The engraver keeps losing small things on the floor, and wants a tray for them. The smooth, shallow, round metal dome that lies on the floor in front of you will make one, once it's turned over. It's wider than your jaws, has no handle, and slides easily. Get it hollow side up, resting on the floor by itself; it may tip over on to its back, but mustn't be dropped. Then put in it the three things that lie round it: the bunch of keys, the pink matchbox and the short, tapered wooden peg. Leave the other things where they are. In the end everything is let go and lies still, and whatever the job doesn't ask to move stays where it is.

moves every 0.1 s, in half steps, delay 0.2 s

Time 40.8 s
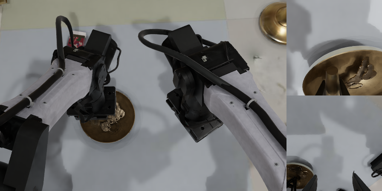C569 R524680304500600498556498417052 L471706315500600497600500502018

R509492497 L496502497
R506490499 L496502499
R506490499 L496502499
R506490499 L496502499
R506490499 L496502499
R506490499 L496502499
R506492501 L496500499
R504496503 L496498499
L496496501
L498496502
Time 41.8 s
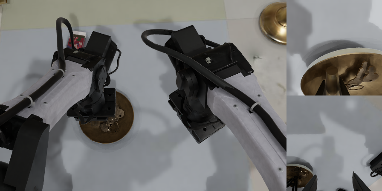C569 R525680303500600499556499417052 L471706315500600497600500501018

L498496502
L498496502
L498496502
L498496502
L498496502
L498496502
L497494504
L497494504
L497494504
L497496504
L497496504
L498496502
L500496502
L500496502502500498514
L497496504502500498512
L497496504502500500508
L500496502
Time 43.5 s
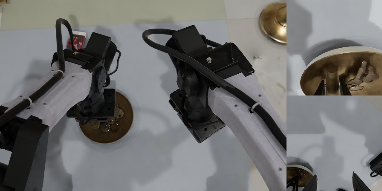C569 R525680303500600499556499417052 L471706315500600497600500501026

L502496502
L499496504
L497496504
L497496504
L499470504
L499444504
L498404522
L499374553511502496500
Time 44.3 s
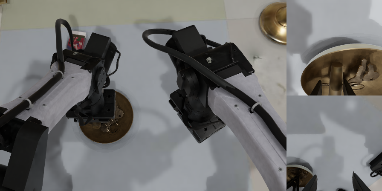C569 R525680303500600499556499417052 L470705312499600494600501501030

L494404582515506495500
L483448596515506497500
L473482595506508499500
L478498565498508502500
L478500567500510500500
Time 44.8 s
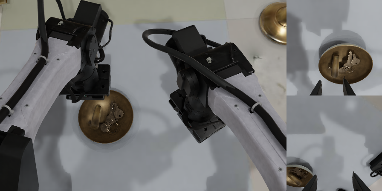C569 R525680303500600499556499417052 L469689325501600500600499498030

L476496579502510500500
L471498594502510500500
L477500571502508500500
L478502569502508500500
L474500577502508500500
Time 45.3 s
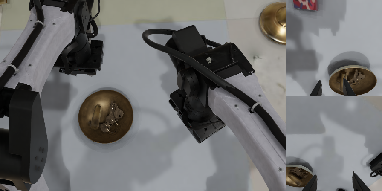C569 R525680303500600499556499417052 L465690337501600500600499494030

L469502594502508500500
L474504568500508500500
L476506569500508500500
L474506577502508500500
L470510588504508501500
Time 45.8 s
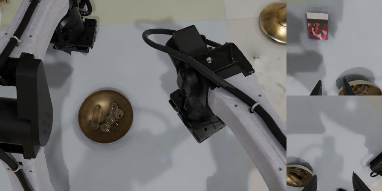C569 R525680303500600499556499417052 L461691350501600500599499489030

L474510566500506500500
L479522547500506500500
L483530538
L485536530
L486534532
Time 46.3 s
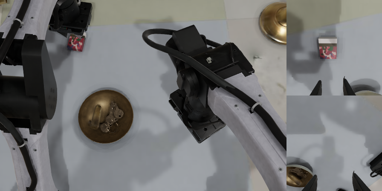C569 R525679303500600499556499417052 L458693362501600500599499484030

L487528530502502498500
L487522528
L489520527
L489520527
L491522527
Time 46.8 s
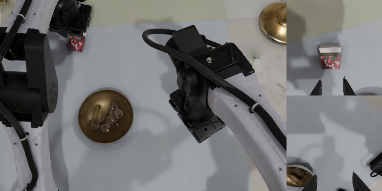C569 R525679303500600499556499417052 L456699365501600500598499482030

L489520527
L490516523
L491510519
L493506519
L493506517
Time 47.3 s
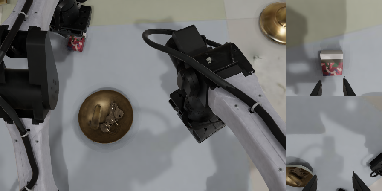C569 R525679303500600499556499417052 L456701366501600500598499482030

L493506517
L493506517
L493506517
L493506517
L493506517
L494506511
L497504508
L499502504
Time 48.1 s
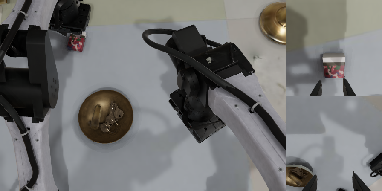C569 R525679303500600499556499417052 L455702368501600501598499482030

hold
hold
hold
L500500502500500500540
L500500502500500500540
L500500502500500500523
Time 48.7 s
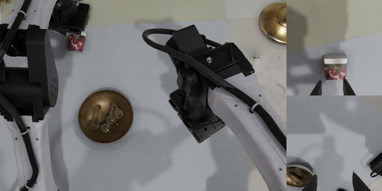C569 R525679303500600499556499417052 L455702368501600501598499482051

L500500502500500500505
hold
hold
hold
hold
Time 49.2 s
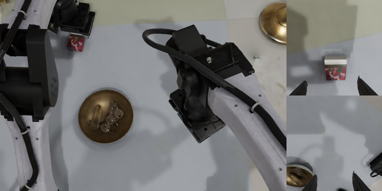C569 R525679303500600499556499417052 L455702368501600501598500482074

L500514498500498500500
L502526498498496500500
L503530494
L503536484494494501500
L505536485494494501500
L505536481492494501500
L505532481492494501500
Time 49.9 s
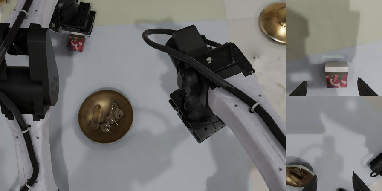C569 R525679303500600499556499417052 L455705371501600504599500483074

L506534479492494501500
L506536479494496501500
L506536479492496499500
L506530477492496501500
L506522479492496499500
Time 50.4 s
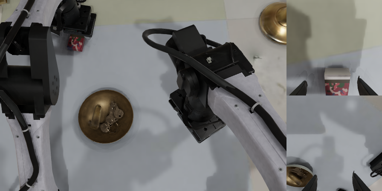C569 R525679303500600499556499417052 L455708371501600504599500484074

L506520479492496501500
L505518481494498501500
L505518481494498501500
L505518481494498499500
L505516481492498499500
L505516481492498501500
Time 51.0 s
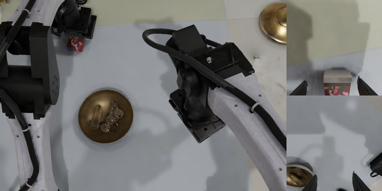C569 R525679303500600499556499417052 L455709371501600504599500485074

L505514481494498501500
L505514481494498501500
L505512481494498501500
L505512481494498499500
L505512481494498499500
L507512481494498499500
L505512481494498501500
L505512481494498501500
L505512481494498501500
L505512481494498501500
L505512481494498499500
L505508485
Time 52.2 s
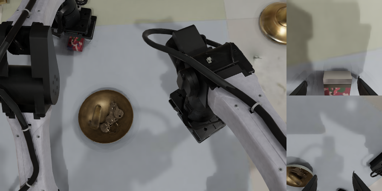C569 R525679303500600499556499417052 L455710370501600503599500485074

L506506487
L506506489
L506504491
L506504491
L506504491
L504504491
L506508491498498502492
L503512492498498502492
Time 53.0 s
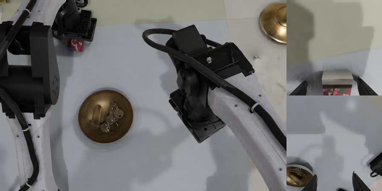C569 R525679303500600499556499417052 L455711369501600502599500485074

L503510492498498500485
L501510492498498500485
L501510492498498502485
L502510490496498501485
L502510490496498501485
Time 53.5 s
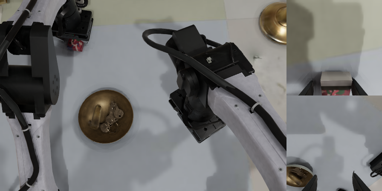C569 R525679303500600499556499417052 L455711369502600502599499486049

L500510490496498501485
L502510490496500501485
L502510490496500501485
L502466490496498501492
L502422490496496501492
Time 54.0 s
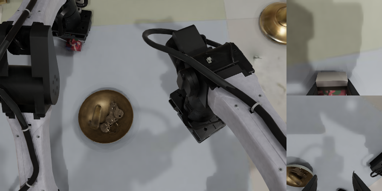C569 R525679303500600499556499417052 L455711369502600502599499486038

L511390486502494500492
L520372489510492502490
L529396462510492502490
L543416455516494501490
L548444435512494500490
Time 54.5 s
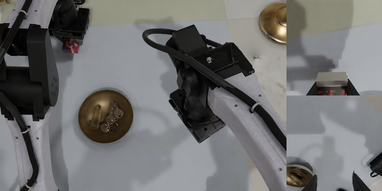C569 R525679303500600499556499417052 L456701363501600493599498489038

L546466423506494501490
L545478421504492501490
L544478423504492501490
L544474423506492501490
L542474422506492501490
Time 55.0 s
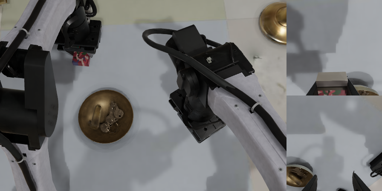C569 R525679303500600499556499417052 L464695349501600496600499491038

L542476422506492501490
L542480424506492501490
L540482422506490501490
L538484423506490501490
L538492425506490501490
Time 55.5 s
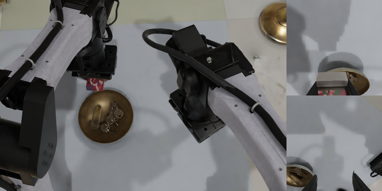C569 R525679303500600499556499417052 L474694331501600496600499494038

L537504427506490501490
L533510431504490501490
L519504453504490501490
L508512477504492501490
L504520491506492499490
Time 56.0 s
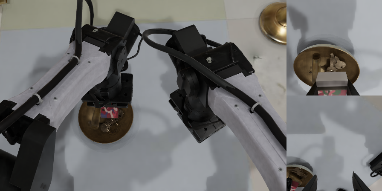C569 R525679303500600499556499417052 L481696318500600496600500496038

L502526488
L500526486
L500522488
L500520490
L500520488
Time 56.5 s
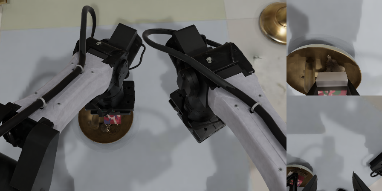C569 R525679303500600499556499417052 L482701317501600499600499501038

L500520488
L500522486
L500522488
L500516488
L498510487
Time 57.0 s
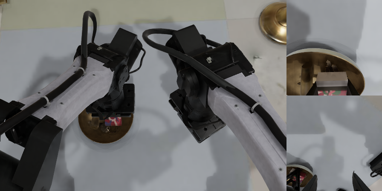C569 R525679303500600499556499417052 L482704317502600499600498501038

L500506490
L500506490
L500506490
L500506490
L500506490
L499504494
hold
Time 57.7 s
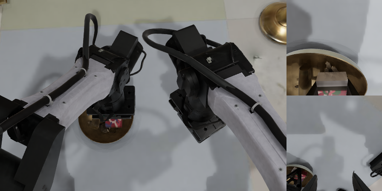C569 R525679303500600499556499417052 L482705316501600499600499501038

hold
hold
L498500498500500502519
L498500498500500502519
L498500500500498500512
hold
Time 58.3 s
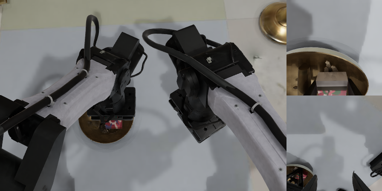C569 R525679303500600499556499417052 L482706315500600498600500501049

hold
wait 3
L500472500
L500448500
L503418507
L514394527511500494500
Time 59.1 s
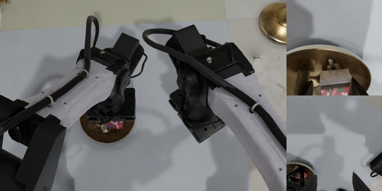C569 R525679303500600499556499417052 L481705313499600496600501501055

L515384531516500493500
L514386527514500492500
L510418522511500494500
L511448520513500494500
L508468514509500494500
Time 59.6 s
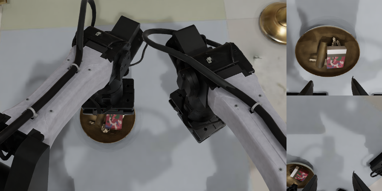C569 R525679303500600499556499417052 L481690313498600494600502501055

L506472511509500495500
L506472511509500495500
L506472511509500495500
L506472511509500495500
L504472511509500495500
L504474511507500495500
L503484507
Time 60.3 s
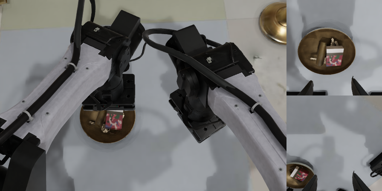C569 R525679303500600499556499417052 L482687315499600496600501501055

L503490505
L503492505
L501492504
L501492504
L501492504
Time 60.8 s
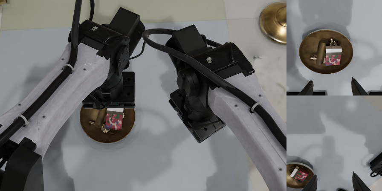C569 R525679303500600499556499417052 L482686315500600497600500501055

L503492505
L503492505
L502492502
L502492502
L502494502
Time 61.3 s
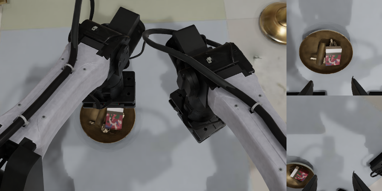C569 R525679303500600499556499417052 L482685315500600498600500501055

L502492502
L502492502
L504492503
L504492503
L502494502
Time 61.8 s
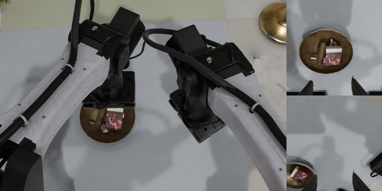C569 R525679303500600499556499417052 L482685315500600498600500501055

L501494504
L501494504
L502494502
L504494503
L504494503
L502494502
L502494502
L502494502
L502494502
L502494502
done
